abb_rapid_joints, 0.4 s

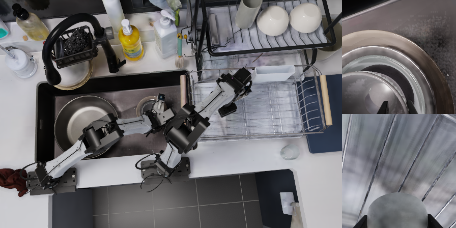R joints -48 104 76 -62 0 22, 218 -476 265, 0 0 -100, -94 -34 0, 59. L joints -67 154 101 -23 -28 -45, 273 -207 56, 52 -2 -86, -28 -95 -15, 20. Camera -105 -261 1447, 26 -1 -97, -9 -100 -2
T_ROB_R: MoveAbsJ [-48.0,104.2,75.8,-61.9,0.2,21.7], vmax, fine, tool0;
T_ROB_R: g_MoveTo 58.7;
T_ROB_L: MoveAbsJ [-66.8,154.0,101.4,-23.1,-27.8,-44.8], vmax, fine, tool0;
T_ROB_L: g_MoveTo 20.3;

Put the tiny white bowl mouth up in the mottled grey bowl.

T_ROB_R: MoveAbsJ [-48.2,94.9,84.1,-73.3,-0.1,21.5], vmax, fine, tool0;
T_ROB_R: g_MoveTo 17.9;
T_ROB_L: MoveAbsJ [-68.6,140.5,96.8,-30.4,-27.8,-46.0], vmax, fine, tool0;
T_ROB_L: g_MoveTo 19.6;
